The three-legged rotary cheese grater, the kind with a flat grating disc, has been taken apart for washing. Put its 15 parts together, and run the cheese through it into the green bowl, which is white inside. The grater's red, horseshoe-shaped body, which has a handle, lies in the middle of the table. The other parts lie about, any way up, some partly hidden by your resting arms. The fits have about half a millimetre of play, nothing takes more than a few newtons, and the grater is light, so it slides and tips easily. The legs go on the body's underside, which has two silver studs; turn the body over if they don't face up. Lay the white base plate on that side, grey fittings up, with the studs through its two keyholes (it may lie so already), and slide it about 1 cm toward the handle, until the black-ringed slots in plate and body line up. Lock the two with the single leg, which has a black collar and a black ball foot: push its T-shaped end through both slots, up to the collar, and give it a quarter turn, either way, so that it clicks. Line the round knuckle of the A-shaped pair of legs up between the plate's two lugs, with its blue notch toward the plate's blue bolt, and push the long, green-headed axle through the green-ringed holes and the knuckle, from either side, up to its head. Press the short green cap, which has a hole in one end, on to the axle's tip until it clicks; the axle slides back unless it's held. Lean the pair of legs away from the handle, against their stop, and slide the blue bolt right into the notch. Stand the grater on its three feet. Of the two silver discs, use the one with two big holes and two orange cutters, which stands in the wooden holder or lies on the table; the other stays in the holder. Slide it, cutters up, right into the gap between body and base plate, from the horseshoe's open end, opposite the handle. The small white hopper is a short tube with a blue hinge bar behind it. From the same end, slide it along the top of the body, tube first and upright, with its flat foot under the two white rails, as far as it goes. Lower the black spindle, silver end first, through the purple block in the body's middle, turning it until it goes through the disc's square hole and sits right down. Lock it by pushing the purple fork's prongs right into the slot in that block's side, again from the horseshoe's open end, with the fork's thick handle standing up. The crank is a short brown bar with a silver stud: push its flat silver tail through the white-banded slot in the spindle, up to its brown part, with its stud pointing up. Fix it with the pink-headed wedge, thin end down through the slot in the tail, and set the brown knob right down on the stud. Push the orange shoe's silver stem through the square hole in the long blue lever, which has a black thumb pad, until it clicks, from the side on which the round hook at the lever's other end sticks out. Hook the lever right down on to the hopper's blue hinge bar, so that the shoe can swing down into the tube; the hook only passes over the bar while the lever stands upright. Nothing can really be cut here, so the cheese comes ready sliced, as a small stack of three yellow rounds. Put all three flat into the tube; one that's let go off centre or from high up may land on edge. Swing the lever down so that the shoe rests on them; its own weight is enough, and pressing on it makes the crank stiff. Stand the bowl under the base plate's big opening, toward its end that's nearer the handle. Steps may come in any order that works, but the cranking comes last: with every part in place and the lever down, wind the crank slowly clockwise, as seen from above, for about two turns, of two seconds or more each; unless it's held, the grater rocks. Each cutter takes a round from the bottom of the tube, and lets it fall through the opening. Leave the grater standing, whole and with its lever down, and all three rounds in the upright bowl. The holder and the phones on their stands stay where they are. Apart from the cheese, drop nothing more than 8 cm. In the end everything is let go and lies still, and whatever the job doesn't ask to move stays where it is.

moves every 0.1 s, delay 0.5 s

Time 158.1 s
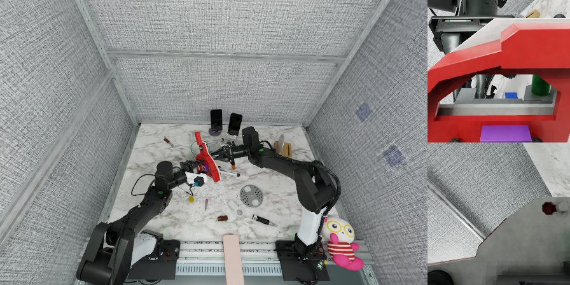C553 R497671358402518488521580443016 L491673347581517556521581445048

hold
hold
hold
hold
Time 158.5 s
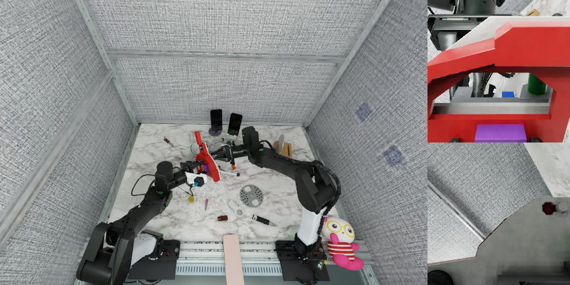C553 R497670358402518488521580443016 L491673347581517556521581445048

hold
hold
L500498500501500500460
L500498500501500500460
L500498501501500500472
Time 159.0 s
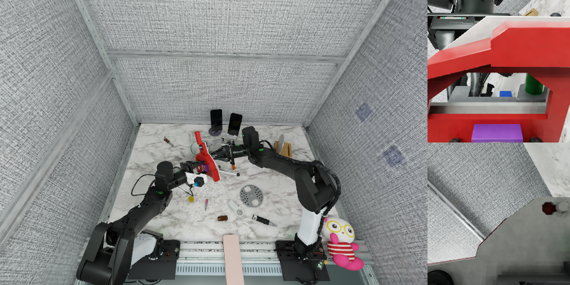C553 R496670359402518489521580443016 L491674347581518556521580444048

L500498501501500500471
L500498501501500500471
hold
hold
